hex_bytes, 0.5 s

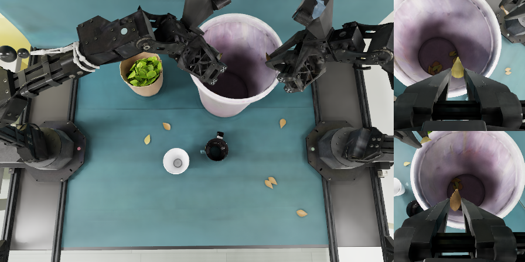R 168 495 269, -58 76 29, 51 7 86, 14. L 42 506 276, 60 77 19, 56 -24 -79, 16. Camera 848, 1 98 22, 100 -1 0

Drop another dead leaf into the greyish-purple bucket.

88A81A80E7F9815820FFF8C680881C80D81A7E1FFF
